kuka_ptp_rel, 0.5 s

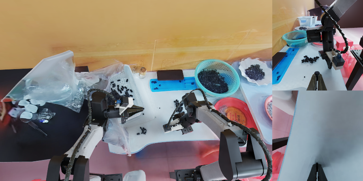R joints 4 96 50 -50 -21 -103, 233 -155 14, -12 35 -93, 96 27 -2, 5. L joints -8 87 39 23 77 24, 289 24 192, 6 -99 -9, -100 -6 0, 5. Camera 48 52 844, 46 -2 -89, -6 -100 -1

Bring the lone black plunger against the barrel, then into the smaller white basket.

R: PTP_REL {A1 -2.27, A2 -3.46, A3 5.87, A4 -10.65, A5 -3.67, A6 -1.92}
R: GRIP(0.0)
L: GRIP(1.5)
